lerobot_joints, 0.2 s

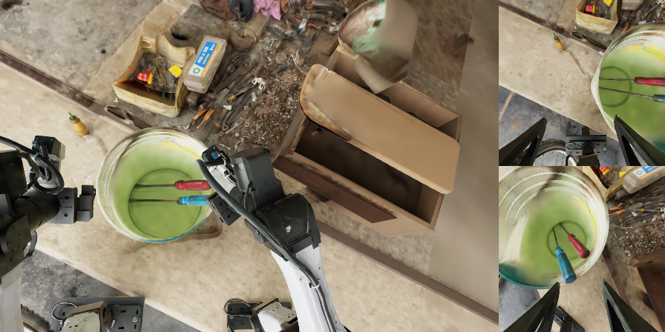R joints 26 91 114 -85 -6 -14, 297 -51 310, 36 31 -88, 67 -74 2, 57. L joints 11 77 100 -85 7 10, 275 257 307, 48 -2 -88, -1 -100 2, 92. Camera 144 20 908, 33 -21 -92, 1 -98 22
{"right_j1.pos": 26.4, "right_j2.pos": 91.5, "right_j3.pos": 113.6, "right_j4.pos": -84.8, "right_j5.pos": -6.2, "right_j6.pos": -14.1, "right_grip.pos": 62, "left_j1.pos": 11.4, "left_j2.pos": 77.4, "left_j3.pos": 99.8, "left_j4.pos": -85.0, "left_j5.pos": 7.2, "left_j6.pos": 10.3, "left_grip.pos": 100}

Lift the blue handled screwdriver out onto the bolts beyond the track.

{"right_j1.pos": 33.7, "right_j2.pos": 100.2, "right_j3.pos": 124.9, "right_j4.pos": -86.8, "right_j5.pos": -8.2, "right_j6.pos": -19.5, "right_grip.pos": 58, "left_j1.pos": 11.4, "left_j2.pos": 77.4, "left_j3.pos": 99.8, "left_j4.pos": -85.0, "left_j5.pos": 7.2, "left_j6.pos": 10.3, "left_grip.pos": 100}
